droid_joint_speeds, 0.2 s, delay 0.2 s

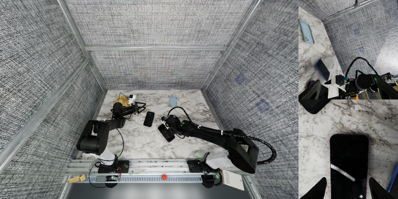R joints 45 87 48 -30 2 11, 228 -81 47, 28 22 -94, 57 -82 -2, 71. L joints -8 97 39 64 65 -76, 351 100 221, 29 -96 5, -33 -5 94, 93. Camera -60 64 795, 64 0 -77, -1 -100 0

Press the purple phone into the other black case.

[-0.02, 0.09, 0.00, 0.00, -0.03, -0.02, 0.50, 0.00, 0.00, 0.00, 0.00, 0.00, 0.00, 0.00]
